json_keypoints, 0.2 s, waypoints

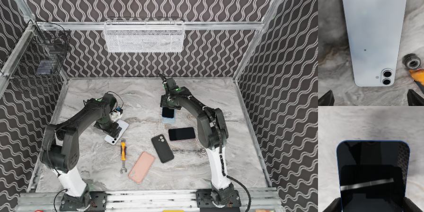R 493 -101 51, 39 9 -92, -8 -99 -14, 71. L 317 218 61, -1 0 -100, -51 -86 0, 89. Camera -101 -9 935, 55 -3 -83, -2 -100 2
{"right": {"points": [446.3, -112.8, 161.2, 496.7, -56.5, 57.5, 489.2, -146.4, 45.1]}, "left": {"points": [318.4, 217.7, 180.6, 288.9, 171.7, 60.7, 344.6, 264.8, 60.4]}}

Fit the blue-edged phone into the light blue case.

{"right": {"points": [446.5, -112.1, 146.7, 493.4, -63.2, 40.3, 487.0, -140.1, 30.6]}, "left": {"points": [317.9, 217.9, 180.6, 288.3, 171.9, 60.8, 343.9, 265.0, 60.5]}}
